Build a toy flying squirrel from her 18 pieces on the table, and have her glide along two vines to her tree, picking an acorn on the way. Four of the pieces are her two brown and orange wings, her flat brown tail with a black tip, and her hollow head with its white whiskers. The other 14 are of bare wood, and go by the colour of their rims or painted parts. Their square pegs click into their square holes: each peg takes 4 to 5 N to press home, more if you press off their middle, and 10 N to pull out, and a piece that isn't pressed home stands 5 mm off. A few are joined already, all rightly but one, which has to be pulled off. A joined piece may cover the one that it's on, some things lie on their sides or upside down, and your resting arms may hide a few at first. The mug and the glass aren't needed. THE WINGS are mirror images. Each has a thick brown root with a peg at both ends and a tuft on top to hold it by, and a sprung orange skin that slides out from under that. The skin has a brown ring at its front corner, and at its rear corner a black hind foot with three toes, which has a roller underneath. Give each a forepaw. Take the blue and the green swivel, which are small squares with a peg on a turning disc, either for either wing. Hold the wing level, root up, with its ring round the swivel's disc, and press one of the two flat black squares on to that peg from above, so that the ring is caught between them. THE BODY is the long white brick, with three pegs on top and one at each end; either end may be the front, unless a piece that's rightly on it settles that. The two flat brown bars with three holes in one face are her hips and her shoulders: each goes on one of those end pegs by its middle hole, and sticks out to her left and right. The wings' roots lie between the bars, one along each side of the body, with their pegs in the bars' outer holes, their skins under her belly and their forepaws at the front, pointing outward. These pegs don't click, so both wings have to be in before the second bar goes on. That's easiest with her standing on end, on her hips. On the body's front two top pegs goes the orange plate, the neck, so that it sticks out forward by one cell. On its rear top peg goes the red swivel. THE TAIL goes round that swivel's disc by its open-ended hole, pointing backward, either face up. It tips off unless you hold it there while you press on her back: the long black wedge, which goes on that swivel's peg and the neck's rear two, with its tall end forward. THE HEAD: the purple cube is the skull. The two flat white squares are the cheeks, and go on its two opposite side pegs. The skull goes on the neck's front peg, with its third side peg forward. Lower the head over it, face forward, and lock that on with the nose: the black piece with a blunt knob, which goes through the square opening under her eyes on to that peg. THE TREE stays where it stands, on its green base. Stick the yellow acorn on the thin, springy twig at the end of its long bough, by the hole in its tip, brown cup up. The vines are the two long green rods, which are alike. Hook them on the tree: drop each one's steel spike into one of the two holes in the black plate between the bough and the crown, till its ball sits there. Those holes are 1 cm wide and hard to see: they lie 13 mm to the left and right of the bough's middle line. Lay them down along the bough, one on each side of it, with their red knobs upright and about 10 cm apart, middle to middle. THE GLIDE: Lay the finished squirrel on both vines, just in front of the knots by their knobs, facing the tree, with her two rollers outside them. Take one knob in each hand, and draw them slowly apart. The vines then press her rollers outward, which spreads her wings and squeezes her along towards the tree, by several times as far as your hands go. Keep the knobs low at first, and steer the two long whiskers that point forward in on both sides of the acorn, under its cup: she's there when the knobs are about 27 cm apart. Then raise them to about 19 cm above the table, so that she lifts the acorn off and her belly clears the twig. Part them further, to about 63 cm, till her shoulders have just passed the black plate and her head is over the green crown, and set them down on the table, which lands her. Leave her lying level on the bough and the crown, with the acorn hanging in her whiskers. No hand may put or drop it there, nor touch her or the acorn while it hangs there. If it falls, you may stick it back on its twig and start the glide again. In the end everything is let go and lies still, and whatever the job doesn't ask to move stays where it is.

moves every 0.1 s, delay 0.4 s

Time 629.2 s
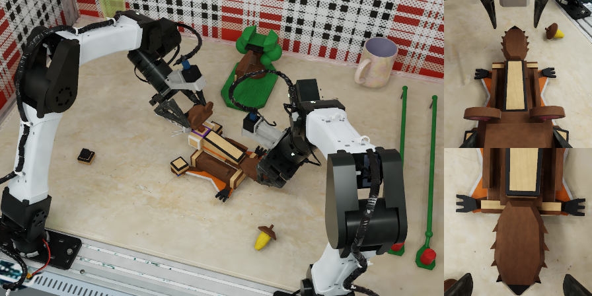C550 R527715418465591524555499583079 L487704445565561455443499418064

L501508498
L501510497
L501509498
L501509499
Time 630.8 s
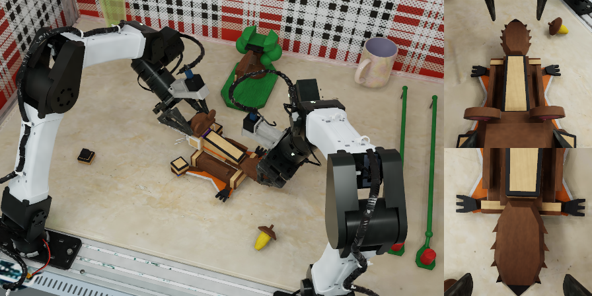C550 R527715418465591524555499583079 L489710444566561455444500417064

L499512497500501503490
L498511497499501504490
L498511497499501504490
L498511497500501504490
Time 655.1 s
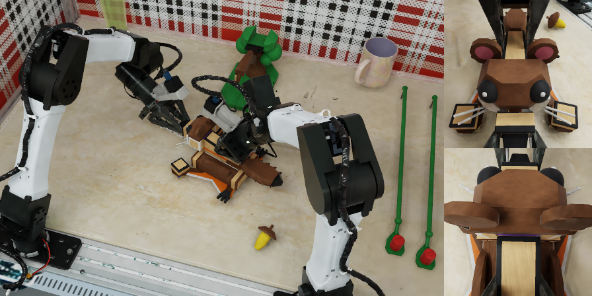C550 R500718437446577536556500583031 L480718449572550452445499416030

hold
hold
hold
hold
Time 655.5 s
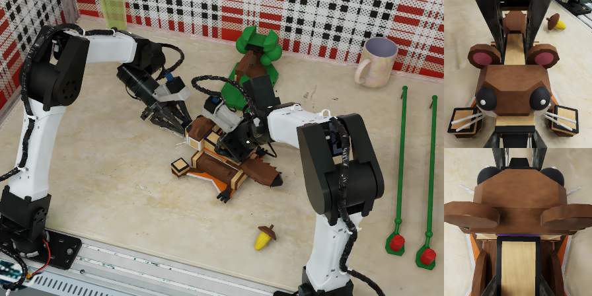C550 R500718437446577536556500583031 L481717448572550452445499417030

L501501500
L501502499
L501503499
L501503500
L500503500
L499503500
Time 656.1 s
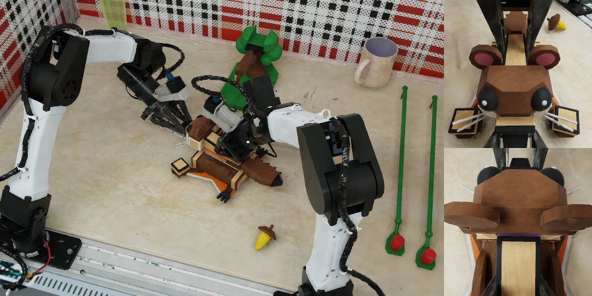C550 R500718437446577536556500583031 L481717449572550452445499416030

L499503500
L499503501
L499503501
L499503501
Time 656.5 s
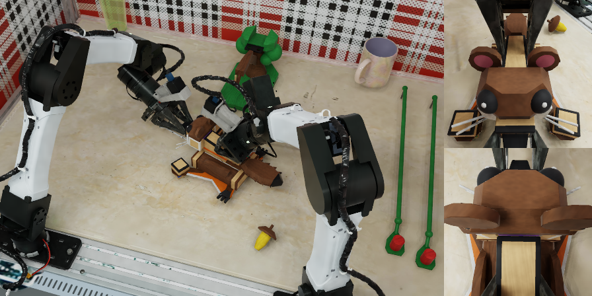C550 R500718437446577536556500583031 L482717448573549452445499416030

L499503501
L499503501
L499503501
L499503501
L499503501
L499503501
L499503501
L499503501
L499503501
L499503500
L499503500
L499503500
L499503501
L499503500
L499503500
L499503501
L499503501
L499503500
L499503500
L500503500
L501503499
L502503499
L503503498
R501509496497500498490 L509500492499502499490
R502516492495500497490 L515496485498503497490
R504523488492500495490 L518493481496504495490
R506530484490500493490 L521491476495505494490
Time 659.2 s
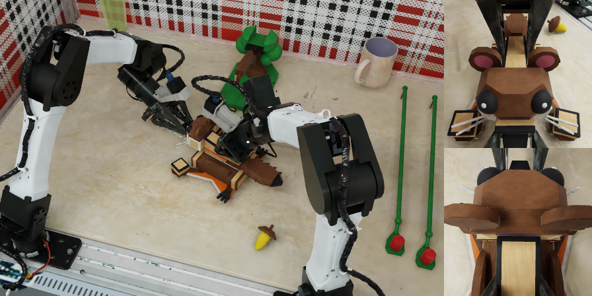C550 R500718437447577536556500583031 L482717448573549452445499416030

R506532482489500493490 L520489477494505494490
R506534481488500492490 L520488476493505493490
R506534481488500492490 L520489476493505493490
R506534481488500492490 L519488476494505493490
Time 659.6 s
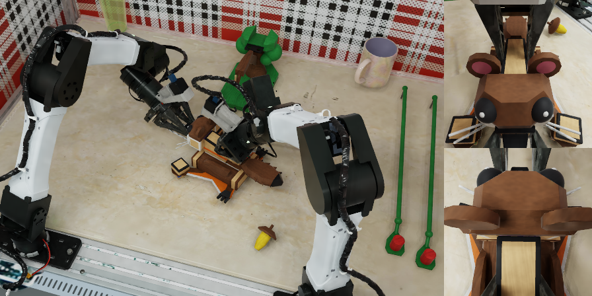C550 R500718437447577536556500583031 L483717447572549451445499417030

R505527485491500494490 L515492481495503495490
R504522488493500495490 L512494485496503496490
R503517491494500496490 L509496488497502497490
R502514493495500497490 L507497491498502498490
R502514493495500497490 L507498491498502498490
R502511495496500498490 L505499493
R501509496497500498490 L504500495499501499490
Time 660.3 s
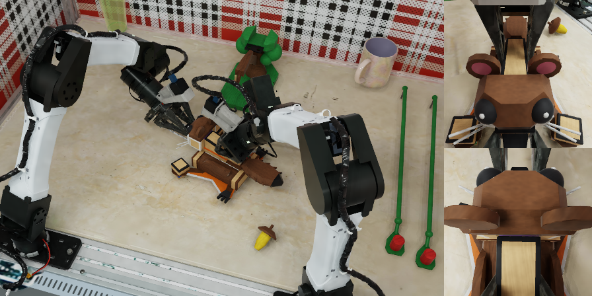C550 R500718437447577536556500583031 L484717447572549452445499417030

R501506497498500499490 L502501496
R501503499499500500490 L500502498500500501490
R500501500500500500490 L499503500
R500501500 L499503500
L499503500
L499503500
L499503500
L499503500
L499503500
L499503500
L499503500
L499503500
L499503500500500501514
L499503500500500501512
L499502500500500501511
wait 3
L499495501
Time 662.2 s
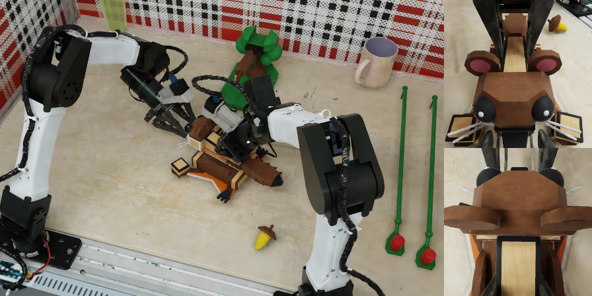C550 R500718437447577536556500583031 L483718447572550452445499417042

L496492502
L490483506499499500500
L484473509499498500500
R500496501 L473469511499489507500
R499492501501500501490 L463469509498481513500
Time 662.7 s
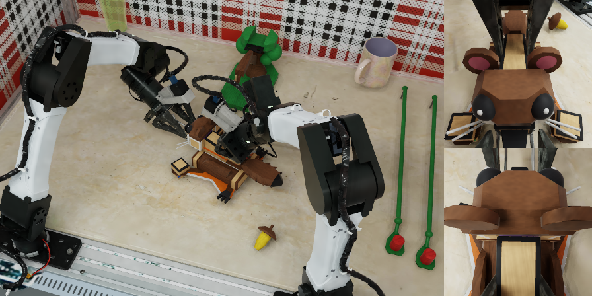C550 R500718437447577536556500583031 L483718447571551452445499417042

R498480503503499502490 L455469503497471522500
R496467505504499503490 L453470503498464527500
R496454505506499504490 L451476505498459531500
R496442505508499505490 L450482508497455533500
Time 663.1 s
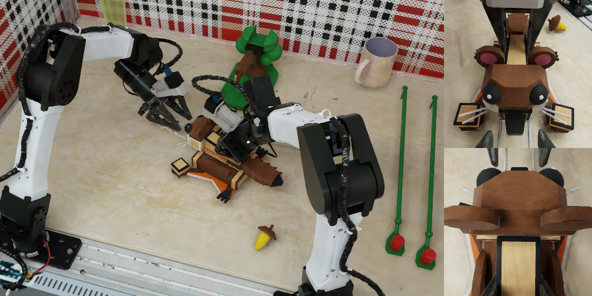C550 R500718437447577536556500583031 L478714450572553455449495414042

R503433498510501505490 L449487510496459530500
R509429491510502506490 L448489510496463526500
R522433481509507505490 L462494507496475517500
R532440476507510505490 L476498503497485511500
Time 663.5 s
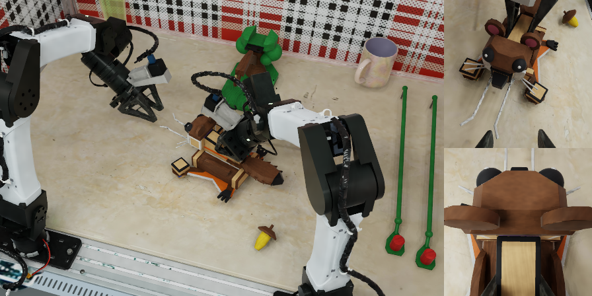C550 R500716436447577535556501583031 L463704448567570476481485403042

R542455484505517504490 L489499500498492505500
R548473494502522503490 L495498500500496503500
R553490514500530502490 L497496501501497501500
R557500530501535501490 L497496501
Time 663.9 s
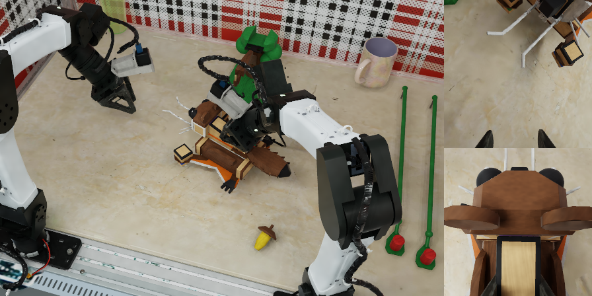C550 R504700432446573542559497581031 L451701450554584493516482403042

R561501541503539501490 L498496501
R562498549506542501490 L498495500
R564495555508543501490 L498495500
R565493557510544500490 L498495501
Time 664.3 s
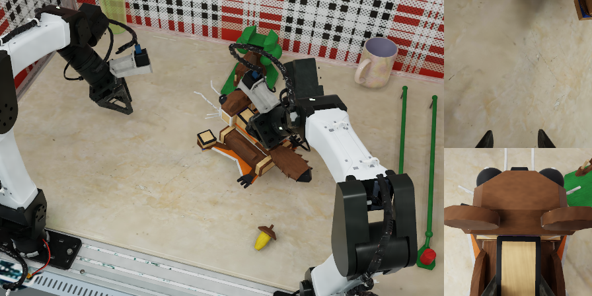C550 R519694430455572553576499565031 L449702450551586493521480404042

R562491555511541499490 L498495500
R558486554513538499490 L498495501
R542484546515528498490 L498495500
R530485538516519498490 L498495500
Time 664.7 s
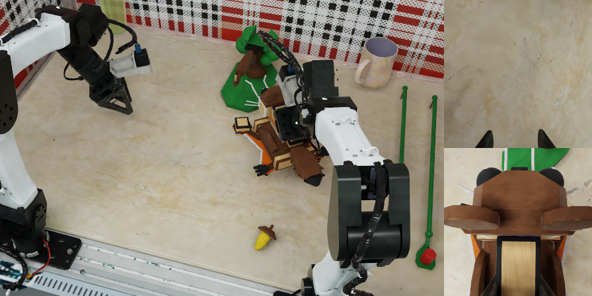C550 R537700439479576561595502531031 L449702450551586493521480404042

R518484530515511498490 L498495500
R513486524514507498490 L498495501
R511486519512506497490 L498495501
R511486516510505497490 L498496500
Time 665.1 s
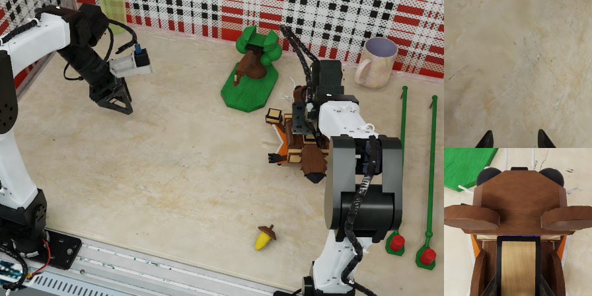C550 R551708448500578563600501499031 L449702450551586493521480404042

R510483516510505497490 L498496500
R510481517510504497490 L498496500
R509481516510504497490 L499496501
R509482516509504497490 L499496501
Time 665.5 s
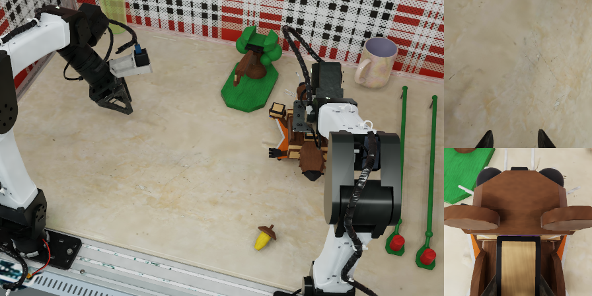C550 R552709450502575566600502495031 L449702450551586494521480404042

R509482516509504497490 L499497501
R509482516509503497490 L499497501
R509481516510503496490 L499497501
R509481516510503496490 L499497501
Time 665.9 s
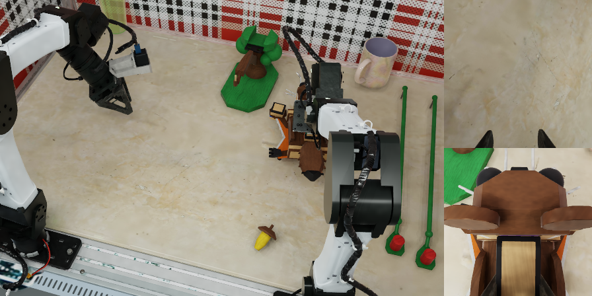C550 R552709451502575566600502494031 L449701450551586494521481404042

R509481516510503496490 L499497501
R509481515509503496490 L499497501
R509481515509503496490 L499498501
R509481515509503496490
R509481515509503497490
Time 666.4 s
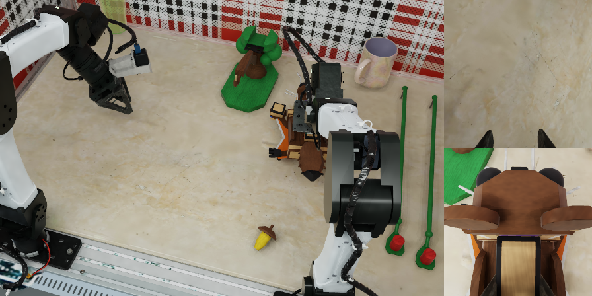C550 R552709451502575566600502494031 L449701450551586494521481404042

R509481515509503497490
R509481515509503496490
R509481515509503496490
R509481515509503496490
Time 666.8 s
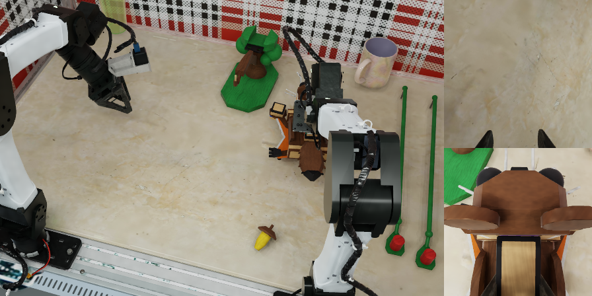C550 R552709451502575566600502494031 L449701450551586495522481404042

R509481515509503497490
R509481515509503496490
R508482514509503497490
R508482514509503497490
R507483513508502497490
R507483513508502498490
R506484512508502498490
R506484512508502498490
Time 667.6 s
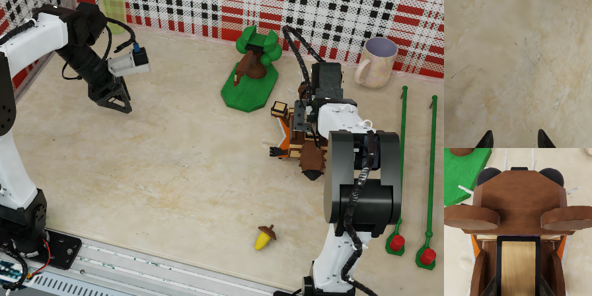C550 R553709451504574567600501493031 L449701450551586495522481404042

R506484512508502498490
R506484512508502498490
R506484512507502498490
R506485511507502498490
R505486509506502498490
R505487509506502498490
R505490509506502498490
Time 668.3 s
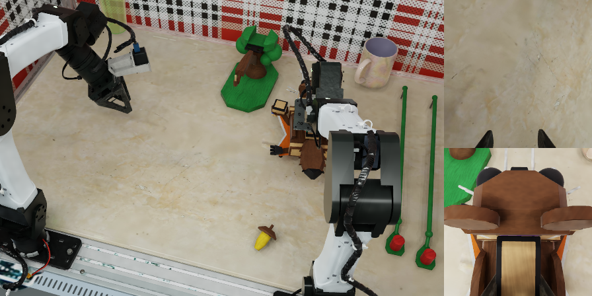C550 R553708452504573568600501493031 L449701450551586495522482404042

R504492509505502498490
R503499508505502499490
R502507507504502499490
R501513505502502500490
R501515503501503500490
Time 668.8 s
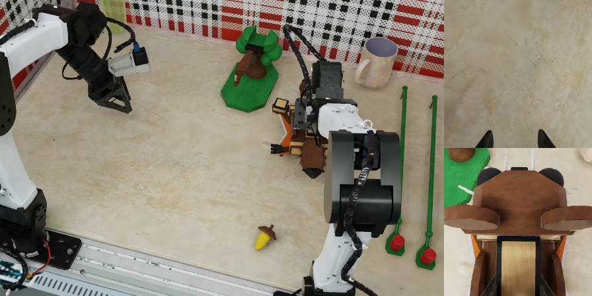C550 R553708452505573569600501493031 L449701450551586495522482404042

R501511502501502499490
R501507501501502499490
R502501504
R502500504501502499490
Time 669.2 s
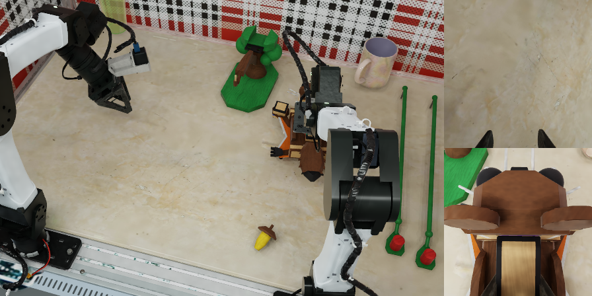C550 R553712452505573568600501492031 L449701450551586495522482404042

R502502503
R502503501500501499490
R501505500499501499490
R501506499
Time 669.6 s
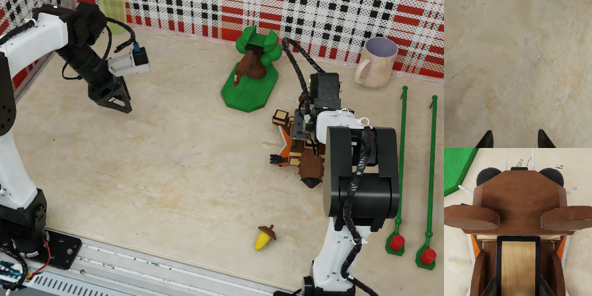C550 R554716451505575566600501491031 L449701450551586495522482404042

R501506499499501499490
R501506498
R501503500499501499490
R501503500
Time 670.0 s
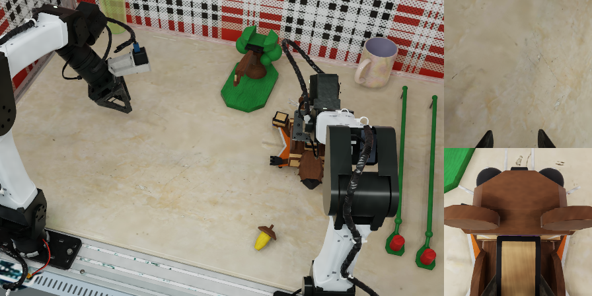C550 R554717450505576565600501491031 L449701450551586495522482404042

R501502500
R501502500
R501502500
R501502500
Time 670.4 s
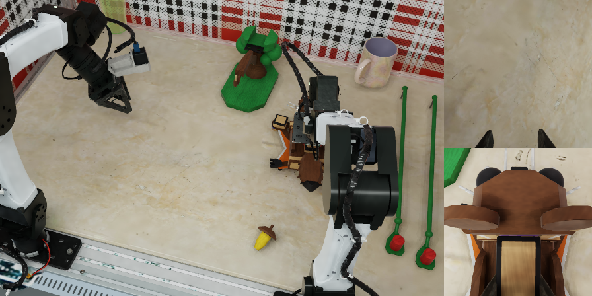C550 R554718450506577564600500491031 L449701450551586495522482404042

R501502500
R501502500
R501502500
hold
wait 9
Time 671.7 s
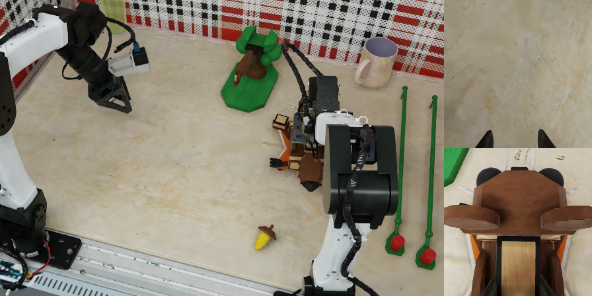C550 R554719450506577564600500490031 L449701450551586495522482404042

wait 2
R500501500499500500514 L505501495500499501526
R500501500500500500514 L510501491500498501526
R500497497499500500513 L524503478500494503515
R498494493 L537502469501492504500
R496485485498499501500 L547502461502489505500
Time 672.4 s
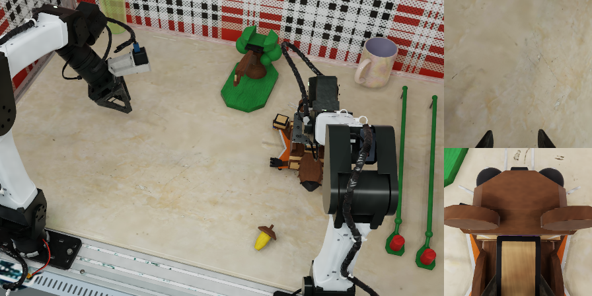C550 R554719450507577564599500490031 L449701450551586495522481404047

R495474477497499501500 L549502463502485505500
R500463472 L550504466502481505500
R504458471498499502500 L550505468502478506500
R525473476499500501500 L550505469502477506500
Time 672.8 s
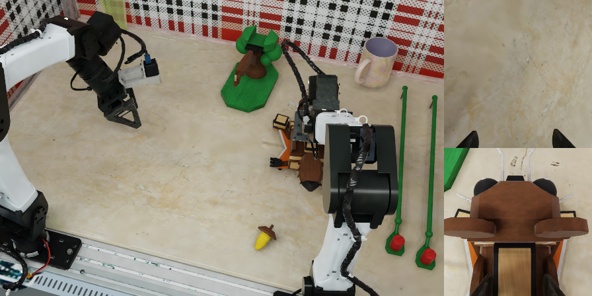C550 R555717451509575565599499488044 L456703441547588495525481405068

R543492478499501501500 L551505469503477505500
R557512480500502501500 L552506470503477505500
R557524483501500501500 L555503471503477505500
R553527487504498501500 L558500471504477504500
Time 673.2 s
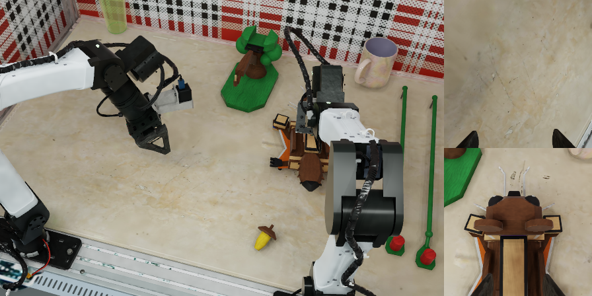C550 R556705448509572568599499488044 L472705425541591499534484407068

R552524493506496501500 L557499470504477503500
R552524497507496501500 L553502466503478505500
R552523498508495501500 L549505464503478507500
R544522501508495501500 L547506463503479508500
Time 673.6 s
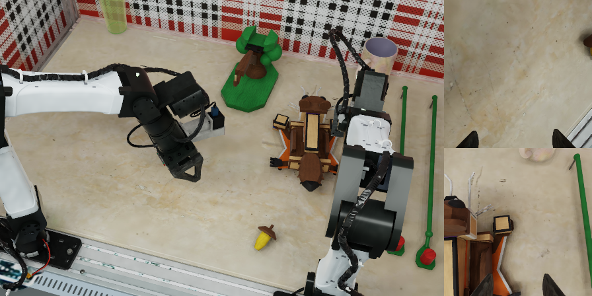C550 R578705443518570569597497477044 L488708410532595504548488413068

R538521503508495501500 L544507462503479508500
R522519511506493501500 L537510467503481508500
R511516518505493501500 L530513472503483509500
R502508519505493501500 L516519486503487508500
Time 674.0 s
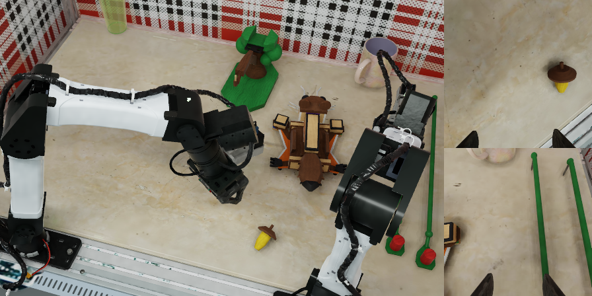C550 R600712442523565572596497472044 L507709397527596510561491421068

R498503516504494501500 L506525496503490507500
R495500509503495502500 L495523503503494507500
R492499505502495502500 L497518505504496504500
R490501503501495503500 L498514505504498503500
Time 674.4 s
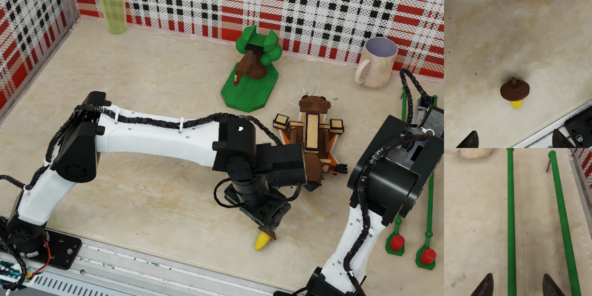C550 R611720444524563574596498471044 L524712384521597513572493431068

R490503501500495504500 L498512504504498503500
R489503501500495504500 L500509504503499502500
R489504501499495504500 L500508503503499502500
R489504501499495504500 L500508503503499502500
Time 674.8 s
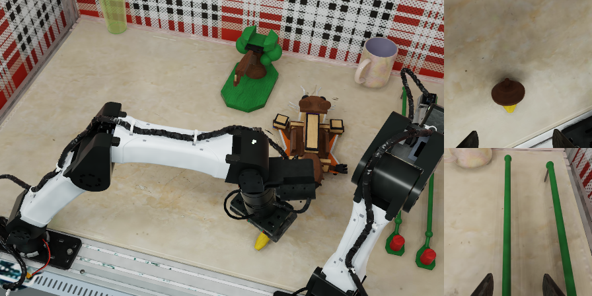C550 R612720447525560576596497472044 L524717383517598514576496435068

R489504500499495504500 L500509503503499502500
R489505500499495504500 L500509503503499502500
R488505500499495504500 L500509503503500502500
R489505500499495504500 L500508503503500502500
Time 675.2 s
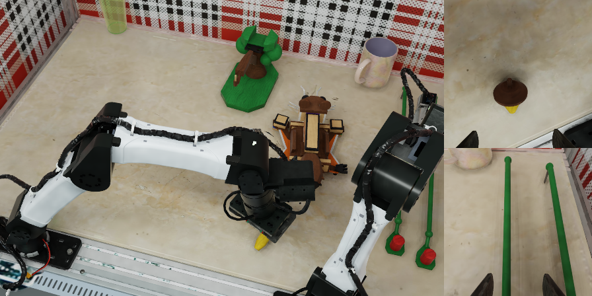C550 R612719447525559577596496472044 L524717383516598514576497435068

R489505500499495504500 L500508503503500502500
R488505500499495504500 L500509503503500502500
R488505500499495504500 L500508503503500502500
R489505499499495504500 L500508503503500502500
R489505500499495504500 L500509503503500502500
R488505500499495504500 L500508503503500502500
R489505500499495504500 L500508503503500502500
R489505500499495504500 L500509503503500502500
R489505500499495504500 L500509503503500502500
R488505500499495504500 L500509503503500502500
R488505500499495504500 L500509503503500502500
R490505499499496504500 L500509503503500502500
R490505499499496504500 L500508503503500502500
R491505499499496504500 L499506502
R491506499498496503500 L499503501
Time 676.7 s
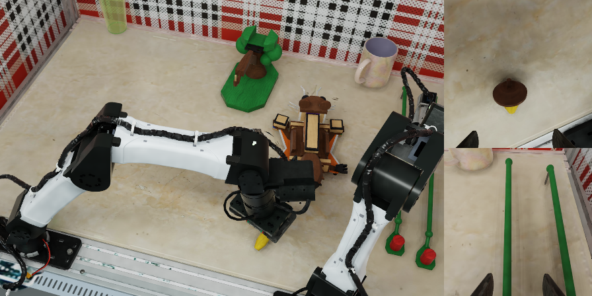C550 R612719447524559577596497472044 L524717383516598514576497435068

R491506498498497503500
R492506498498497503500
R492506498498497503500
R492506498498497503500
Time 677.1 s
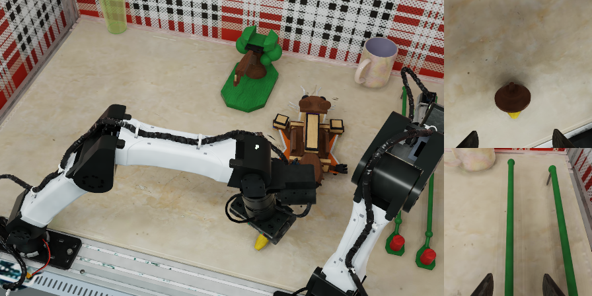C550 R612719447523559577596497473044 L524719384514598516576499436068

R492506498498497503500
R492506498498497503500
R492506498498497503500
R493505498499498503500
R495504499
R496504499
R497503498
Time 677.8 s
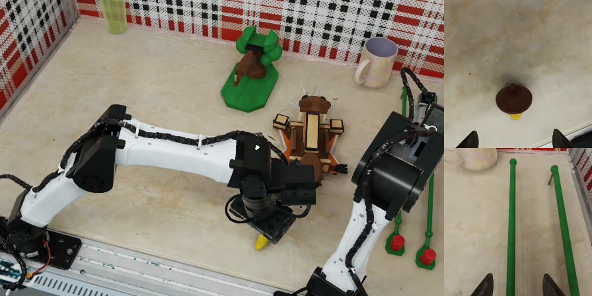C550 R611719447522559578597498474044 L524720384514598517577500436068

R497504498
R497504498
R497504498
R497504498
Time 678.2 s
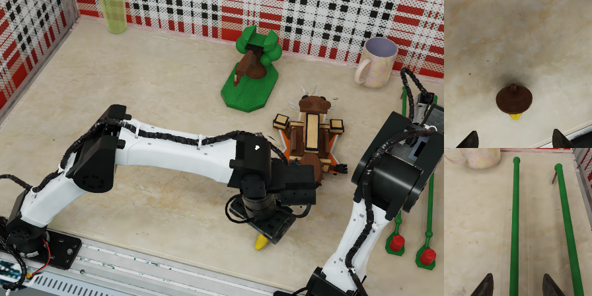C550 R610720447520559578597499476044 L524720384514598517577500436068

R497504498
R497504498
R498504498
R498504498
R498504498
R498504498
R498504498
R499503498
R500502498
R500502499
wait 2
R501504502499500500490 L501502501
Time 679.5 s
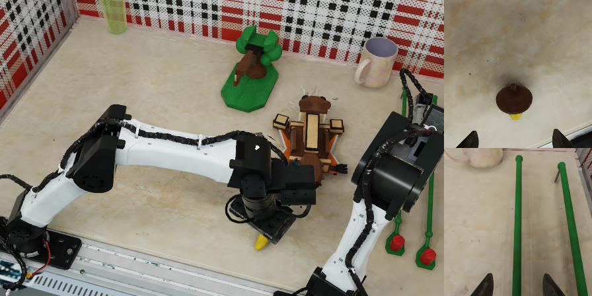C550 R610720447520560578597499476044 L524720384514598517577500436068

R501506504499500500490 L502506502500499500500
R503511511500500500494 L504515505500498500500
R505511516 L506522506500497500500
R507504517502501498500 L506521506
R510495519504502497500 L507522507
